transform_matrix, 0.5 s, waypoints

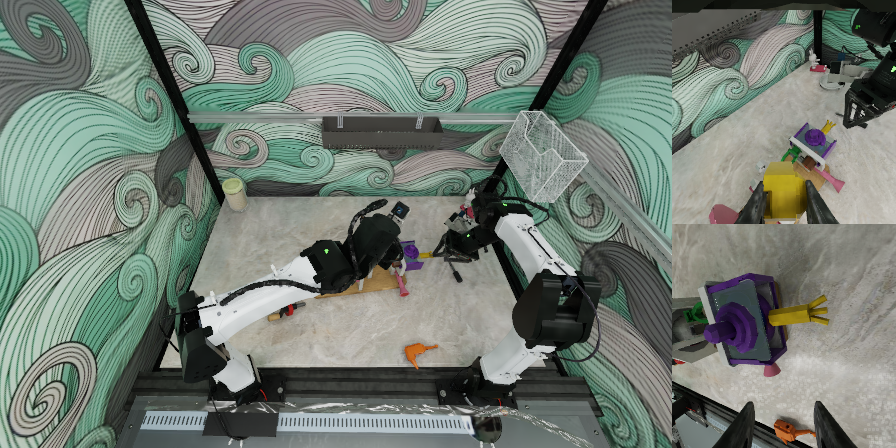R 338 -249 163, 14 46 -88, -5 -88 -46, 42. L 285 -55 334, 76 -47 -45, -59 -78 -19, 30. Camera -132 66 861, 65 1 -76, 1 -100 0
right matrix: 0.989 -0.051 0.136 0.338 -0.108 -0.884 0.455 -0.249 0.097 -0.465 -0.880 0.163; gripper: 0.042
left matrix: 0.267 -0.593 0.760 0.285 -0.411 -0.783 -0.467 -0.055 0.872 -0.187 -0.452 0.334; gripper: 0.030

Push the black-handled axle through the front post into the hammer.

right matrix: 0.988 0.065 0.142 0.332 0.029 -0.970 0.243 -0.304 0.154 -0.236 -0.959 0.115; gripper: 0.040
left matrix: 0.251 -0.761 0.598 0.305 -0.662 -0.586 -0.468 -0.064 0.706 -0.279 -0.651 0.308; gripper: 0.000
